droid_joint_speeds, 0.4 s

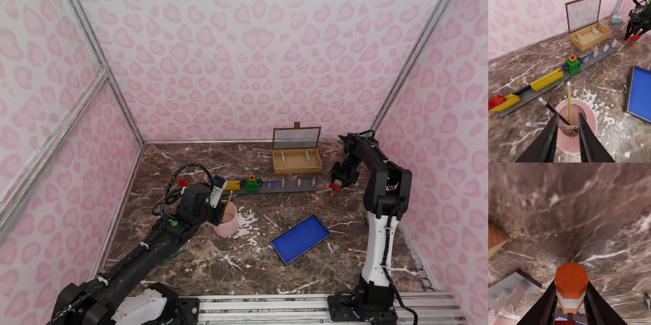R joints -7 137 117 -72 -5 27, 453 -343 33, -4 10 -99, -57 -82 -6, 34. L joints -27 63 39 -14 4 3, 295 138 171, 67 -42 -61, -54 -84 0, 29. Camera -117 58 883, 63 0 -77, -1 -100 -1

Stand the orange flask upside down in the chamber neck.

[0.25, -0.30, -0.32, 0.84, -0.76, -0.54, 0.79, 0.00, 0.00, 0.00, 0.00, 0.00, 0.00, 0.70]
